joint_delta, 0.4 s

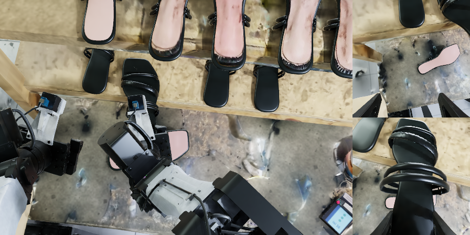R joints 49 104 41 9 25 27, 303 69 269, 67 15 -73, 23 -97 2, 51. L joints 24 71 26 -16 20 31, 262 237 298, 55 -11 -82, -20 -98 0, 80. Camera 55 -22 1069, 34 3 -94, 9 -100 0

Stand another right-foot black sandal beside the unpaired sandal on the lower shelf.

R448618644533561496460 L500500500500500500501
